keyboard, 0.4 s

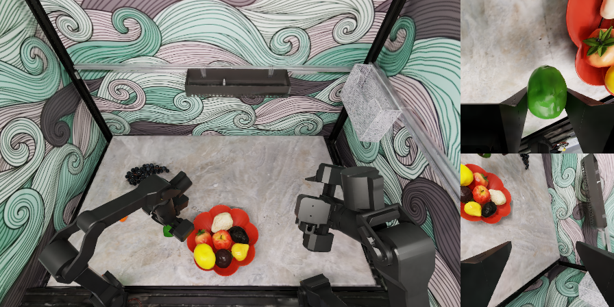R 184 513 293, -30 65 70, 19 -68 71, 86. L -207 803 343, -3 100 -4, 81 0 -59, 36. Camera 894, 0 76 65, 100 0 0

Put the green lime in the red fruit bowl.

R> x1 L> d86 w28 i2 q2 l1 x36
